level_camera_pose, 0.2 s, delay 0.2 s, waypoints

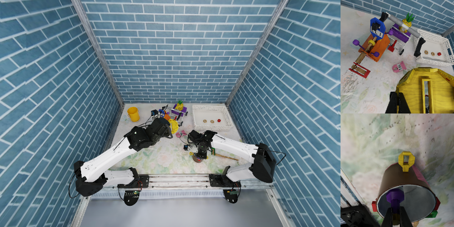R 217 779 286, 4 100 -1, 25 -1 97, 12. L -30 554 368, 26 62 74, 93 -37 -2, 4. Camera 864, 1 76 65, 100 -1 0
R554695322504600499525499597012 L492639342526562574593463498004

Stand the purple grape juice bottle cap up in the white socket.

R555697322505600501526498597000 L492639342526561575593463498000
